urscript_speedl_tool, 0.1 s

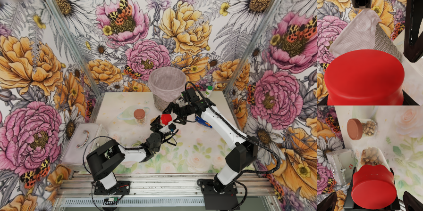R 59 662 439, -69 71 16, 69 70 -18, 95. L 17 712 443, 25 2 97, 68 71 -19, 70. Camera 909, -1 78 62, 100 1 0

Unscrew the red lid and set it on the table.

speedl(in_tool([-0.004, -0.002, 0.022, 0.00, 0.00, 0.00]), a=5) # right
rq_move(0) # right
speedl(in_tool([0.000, 0.000, 0.000, 0.00, 0.00, 0.00]), a=5) # left
rq_move(106) # left
